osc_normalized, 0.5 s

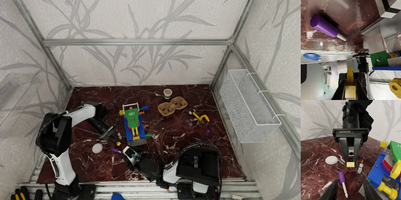R 169 50 130, 67 73 -14, 74 -66 14, 43. L 225 111 103, -46 -66 -60, 73 -66 16, 17. Camera -121 -72 892, 63 0 -78, -1 -100 0

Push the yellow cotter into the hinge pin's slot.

[0.000, -0.001, -0.007, -0.008, 0.002, 0.000, 0.09, -0.001, -0.003, 0.000, 0.002, 0.003, 0.003, 1.00]
